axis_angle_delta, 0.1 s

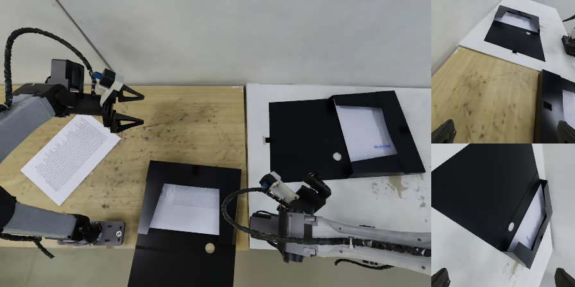R 144 -230 136, 68 -38 -63, 51 -37 78, 93. L 342 235 200, 10 -93 -35, -95 -19 24, 93. Camera 57 3 737, 33 2 -95, 2 -100 -2

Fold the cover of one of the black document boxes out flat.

done
